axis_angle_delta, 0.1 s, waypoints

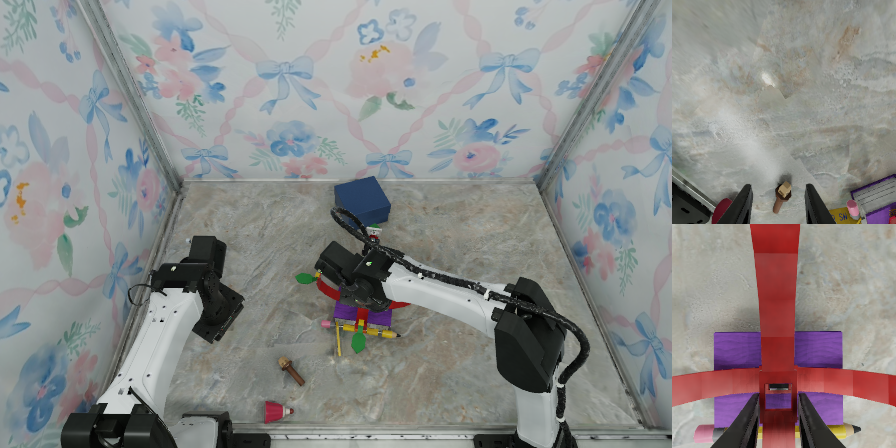R 298 7 97, 40 -6 -91, -17 -99 -1, 28. L 218 300 124, 16 -1 -99, 85 -51 14, 37. Camera -119 70 881, 62 0 -78, 0 -100 0

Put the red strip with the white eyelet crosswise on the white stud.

right position: 0.3 -0.2 -1.2; rotation: -0.54 0.79 0.30 0.5; gripper: 2.3
left position: 0.0 0.0 0.0; rotation: 0.80 -0.51 0.33 0.4; gripper: 3.8
